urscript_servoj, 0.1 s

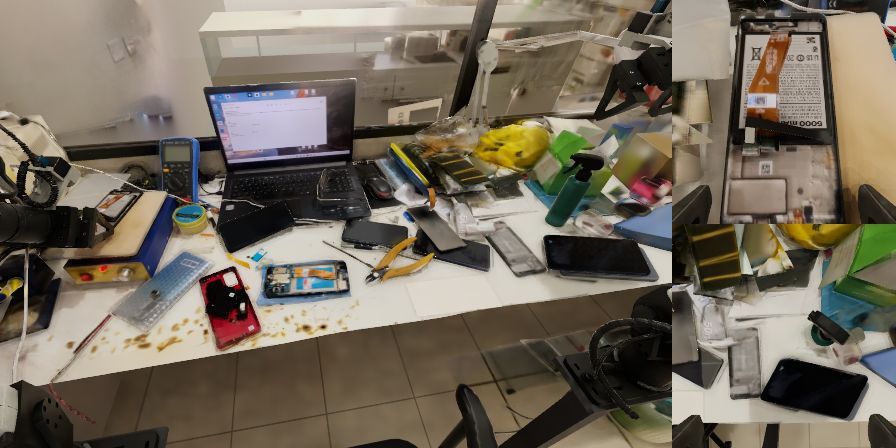R joints -14 78 98 -84 -5 -11, 276 -452 295, 45 -2 -89, -3 -100 0, 94. L joints 22 86 48 -14 23 27, 368 481 96, 67 -14 -72, -21 -98 -1, 85. Camera -126 87 488, 74 -12 -67, -16 -99 0
servoj([-0.2426, 1.3562, 1.7062, -1.4610, -0.0924, -0.1928]) # right
rq_move(0) # right
servoj([0.3891, 1.4930, 0.8355, -0.2486, 0.3950, 0.4657]) # left
rq_move(24) # left

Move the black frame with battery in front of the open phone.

servoj([0.3898, 1.5040, 0.8237, -0.2211, 0.3936, 0.4674]) # left
rq_move(25) # left
